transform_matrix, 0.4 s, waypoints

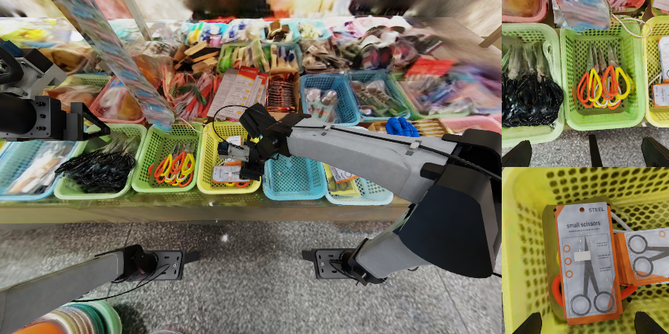R 292 16 115, 7 47 -88, 100 -9 3, 75. L 277 353 328, 47 -2 -88, -2 -100 2, 92. Camera 54 -11 575, 46 0 -89, -1 -100 -1
right matrix: 0.067 0.995 0.070 0.292 0.879 -0.092 0.467 0.016 0.471 0.030 -0.881 0.115; gripper: 0.075
left matrix: 0.885 -0.018 0.466 0.277 -0.009 -1.000 -0.022 0.353 0.466 0.015 -0.885 0.328; gripper: 0.092

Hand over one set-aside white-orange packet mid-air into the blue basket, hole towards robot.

right matrix: 0.331 0.904 0.269 0.293 0.781 -0.423 0.459 -0.091 0.529 0.058 -0.846 0.160
left matrix: 0.884 -0.018 0.467 0.277 -0.008 -1.000 -0.022 0.352 0.467 0.016 -0.884 0.329
